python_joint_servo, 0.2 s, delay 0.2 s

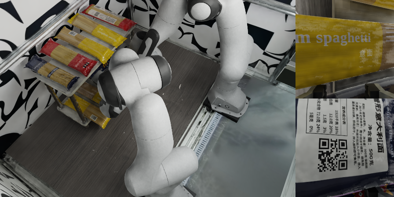R joints 10 23 14 -141 27 185 -55, 504 -122 102, 32 19 -93, 94 4 33, 45. L joints -33 25 0 -137 -26 186 -54, 495 48 102, 35 -17 -92, 93 8 35, 45. Camera -109 516 1177, 32 -43 -84, -82 -57 -2
right.servo_j([0.173, 0.400, 0.243, -2.453, 0.477, 3.226, -0.962])
right.gripper.move(0.045)
left.servo_j([-0.569, 0.440, 0.006, -2.399, -0.449, 3.250, -0.948])
left.gripper.move(0.045)

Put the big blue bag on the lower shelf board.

right.servo_j([0.134, 0.350, 0.246, -2.485, 0.459, 3.211, -0.986])
left.servo_j([-0.519, 0.385, -0.014, -2.442, -0.428, 3.238, -0.910])
